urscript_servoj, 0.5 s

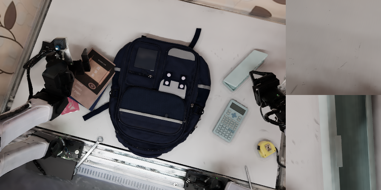R joints -19 98 55 -8 -27 36, 417 -365 86, 67 26 -69, -45 -60 -66, 70. L joints -6 82 20 34 -21 -6, 358 325 96, 86 26 -44, 26 -96 -6, 93. Camera 154 1 749, 16 4 -99, 24 -97 0
servoj([-0.3332, 1.7100, 0.9563, -0.1476, -0.4726, 0.6345]) # right
rq_move(64) # right
servoj([-0.1078, 1.4226, 0.3408, 0.5966, -0.3597, -0.1125]) # left
rq_move(0) # left

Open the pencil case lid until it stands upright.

servoj([-0.3293, 1.7032, 0.9548, -0.1113, -0.5130, 0.6358]) # right
